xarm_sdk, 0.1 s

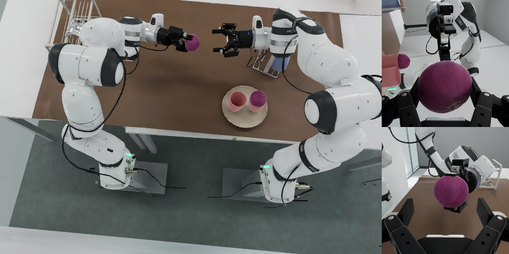R 459 -20 290, -11 99 -5, 99 11 1, 87. L 459 61 263, -32 -92 21, -1 22 98, 68. Camera -217 21 1193, 31 2 -95, 8 -100 1
right.set_servo_cartesian([459.0, -20.0, 290.0, 174.1, -86.9, 101.9])
right.set_gripper_position(847)
left.set_servo_cartesian([459.1, 60.7, 263.3, 78.1, -4.6, -18.3])
left.set_gripper_position(663)

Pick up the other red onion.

right.set_servo_cartesian([483.2, -10.0, 280.5, -10.1, -89.9, -75.4])
right.set_gripper_position(850)
left.set_servo_cartesian([480.1, 21.5, 281.8, 67.5, -7.1, -12.7])
left.set_gripper_position(278)
